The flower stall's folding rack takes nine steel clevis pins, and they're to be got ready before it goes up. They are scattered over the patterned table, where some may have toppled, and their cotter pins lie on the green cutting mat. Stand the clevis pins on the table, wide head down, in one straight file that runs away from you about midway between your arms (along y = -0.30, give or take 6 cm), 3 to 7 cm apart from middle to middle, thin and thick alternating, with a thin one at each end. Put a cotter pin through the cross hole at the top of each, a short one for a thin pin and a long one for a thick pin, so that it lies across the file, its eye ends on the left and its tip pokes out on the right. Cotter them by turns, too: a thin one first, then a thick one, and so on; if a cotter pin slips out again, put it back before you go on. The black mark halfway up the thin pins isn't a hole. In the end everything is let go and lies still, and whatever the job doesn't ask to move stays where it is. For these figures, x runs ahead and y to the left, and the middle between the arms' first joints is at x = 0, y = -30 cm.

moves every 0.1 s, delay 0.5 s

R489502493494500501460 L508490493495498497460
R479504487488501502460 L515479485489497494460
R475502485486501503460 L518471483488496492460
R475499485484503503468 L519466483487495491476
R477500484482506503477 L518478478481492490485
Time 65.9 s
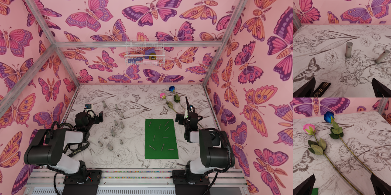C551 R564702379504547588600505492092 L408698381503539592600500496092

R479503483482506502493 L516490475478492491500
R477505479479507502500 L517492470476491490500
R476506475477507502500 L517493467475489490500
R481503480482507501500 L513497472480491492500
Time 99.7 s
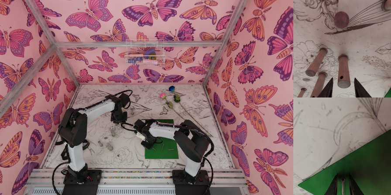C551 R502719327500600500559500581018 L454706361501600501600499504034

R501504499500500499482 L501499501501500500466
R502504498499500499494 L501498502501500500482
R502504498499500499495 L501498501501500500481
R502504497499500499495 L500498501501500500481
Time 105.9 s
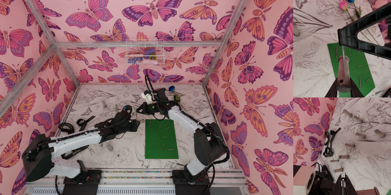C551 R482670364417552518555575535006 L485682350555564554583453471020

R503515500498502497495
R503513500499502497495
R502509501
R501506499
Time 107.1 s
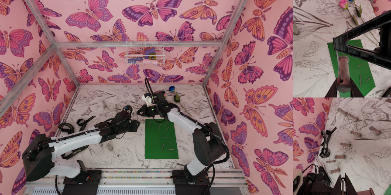C551 R483676363419555520559574532006 L486683349555565553584453471020

R500498496 L499498502
R501498496 L500498502
R501499497 L500498501
R501500497 L500498501
R500501498 L500498501
R500501498 L501498500
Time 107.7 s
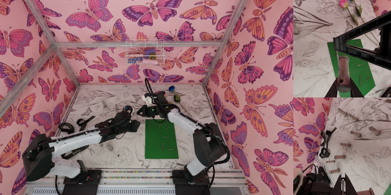C551 R483676363419555521559574533006 L486683349555565553583453471020

L501498500
L501498500
hold
hold
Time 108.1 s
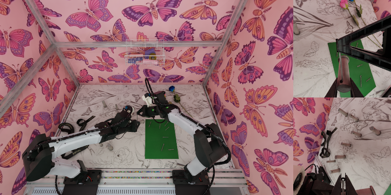C551 R483675363419555521559574533006 L485683349554565553584453472020

hold
hold
R500500500501498500495 L500500500501501501490
R501501499503497500495 L499501499503503503490
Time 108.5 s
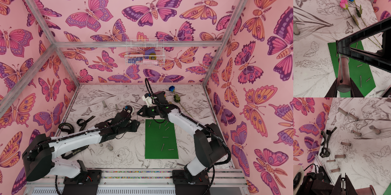C551 R483675362419555520559574533006 L485682349554565553584453471020

R500500498505496499495 L499501499504504504490
R500500498506495499495 L499501500505505505490
R500499498508495499495 L499502500505506506490
R499499497508495498495 L499502499505506506490
R499499497509495498495 L498502499505506506490
R499499497509495498495 L498502500505506506490
R498500497510495498495 L498502500505506506490
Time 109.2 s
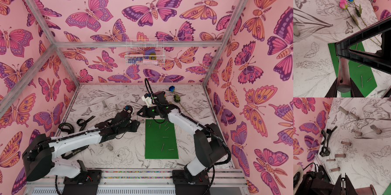C551 R483675362419555519558573536006 L485682349554565554584456468020

R498500497510495497495 L498502499505506506490
R498499498510495497495 L498502499505507506490
R497499499510495498495 L498502499505507506490
R499501496508496498495 L499502498504505504490
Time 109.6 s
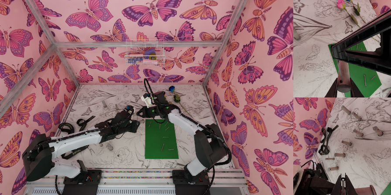C551 R482675361418555519557570543006 L485682349554565554584462462020

R500504494506498498495 L499502498502504503490
R500504496504499499495 L499502498
R500503498504500499495 L499502498
R500501499504501500495 L499502498
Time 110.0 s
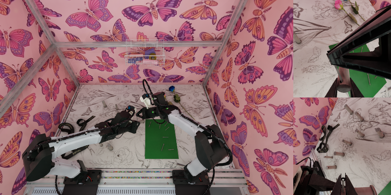C551 R482675359418555518555566550006 L485682349554565554583468455020

R499501499505501500495 L499502498
R499502499505501500495 L500502498
R499501500505501501495 L499502498
R499501501504501501495 L499502498
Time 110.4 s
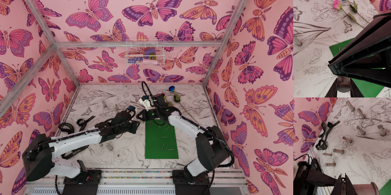C551 R482676357419556517555565552006 L485682349554565554583471452020

R499500503504501500495 L499502498
R498499505503501500495 L499502499
R498498505503501500495
R498498505503501500495
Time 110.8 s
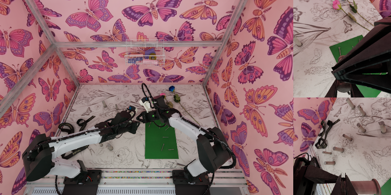C551 R483678354419556517555564553006 L485683349554565554583471452020

R498498505503501500495
R498498505503501500495
R499498505503501501495
R499498504
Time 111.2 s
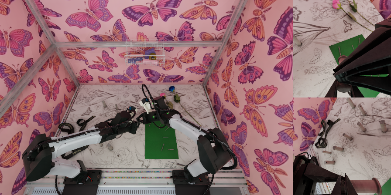C551 R483678354419556517555564553006 L485683349554565553583471451020

R500499503
hold
hold
hold
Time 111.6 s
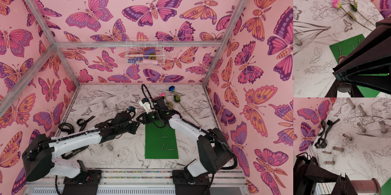C551 R482678354419555518555563554006 L485683349554565553583471451020

R501502499
R501502499
R501502499
R501502499
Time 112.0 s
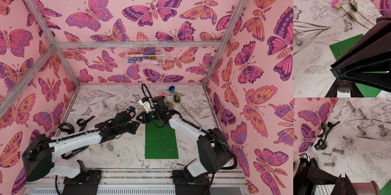C551 R482677355418555519555563555006 L485683349554565553583471452020

hold
hold
hold
R500501499499500500514
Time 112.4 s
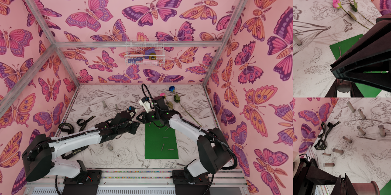C551 R482677355418554519555563555006 L485683349554565553583471452020

R500500499499500500513
R500501499499500500511
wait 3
R514495497501499497500
R528490495503498494500
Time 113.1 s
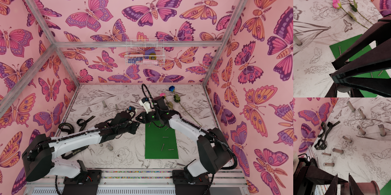C551 R482677355418554519555563555018 L485683349554565553583471452020

R528489495503497494500
R525496494507494490500
R520507492509489485500
R521515492511487480500 L498500503494495498490
R523517494513486478500 L496500506488490498490
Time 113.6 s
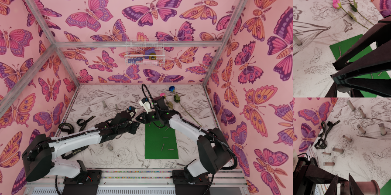C551 R485678354419556518556562555018 L485683349554565553583471452020

R525520495513486476500 L494500508482487497490
R527522496512485475500 L495500509479485498490
R529524496511484475500 L494506507477484499490
R529525496510483475500 L492512503475484501490
